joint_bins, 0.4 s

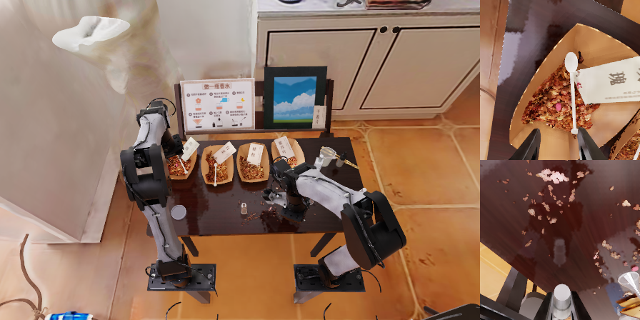R joints 29 86 50 -61 7 -32, 188 -142 41, -5 -16 -99, 89 -46 3, 18. L joints 10 118 97 -65 3 -13, 403 297 64, 5 -3 -100, 39 -92 5, 39. Camera -154 30 940, 53 2 -85, 1 -100 -2

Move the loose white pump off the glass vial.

128 137 131 127 128 129 40 128 132 126 132 127 128 79
